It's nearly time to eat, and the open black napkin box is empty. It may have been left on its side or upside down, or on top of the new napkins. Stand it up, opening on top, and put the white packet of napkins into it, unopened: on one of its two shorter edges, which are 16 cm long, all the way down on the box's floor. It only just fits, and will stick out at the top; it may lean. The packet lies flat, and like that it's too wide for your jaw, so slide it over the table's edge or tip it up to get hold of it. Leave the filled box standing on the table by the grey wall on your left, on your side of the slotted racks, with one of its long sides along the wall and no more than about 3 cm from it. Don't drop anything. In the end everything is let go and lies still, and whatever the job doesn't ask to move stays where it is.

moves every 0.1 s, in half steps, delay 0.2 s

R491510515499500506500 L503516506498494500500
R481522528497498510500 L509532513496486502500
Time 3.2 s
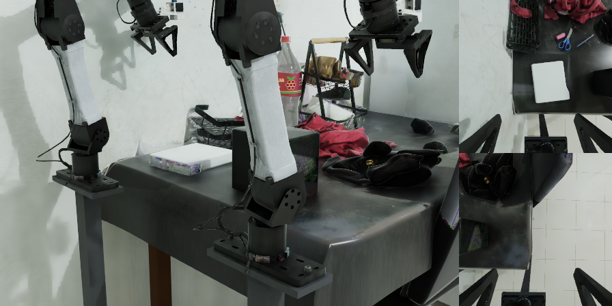C514 R576524501533589532569500428095 L455523629533588533567503426095

R470536550496496518491 L514552521494478501500
R463550559494498524491 L522558528496470500500
R461556561494502528495 L525562536496464500500
R470544540494506520500 L521542534500470498500
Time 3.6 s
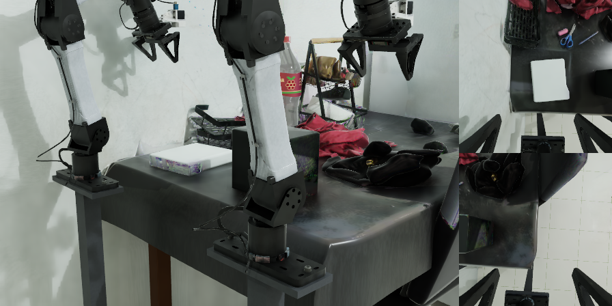C514 R572527507527590533572503431089 L456529630530590531571501429095

R470540540494506520494 L521542538500470498500
R468542545494506520494 L521548538500468498500
R463550561494504524500 L525562540498464500500
R472544546494504520500 L521550534500470500500
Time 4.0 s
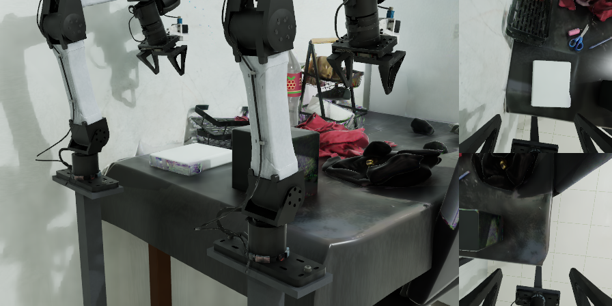C514 R566533515516594531573509432082 L458538633524592531580500439095

R472542548494506522493 L521548534500468500500
R465542553496504522493 L521550536500466498500
R456548566496502526500 L523562538498464500500
R463538553498502522500 L517554532498470502500
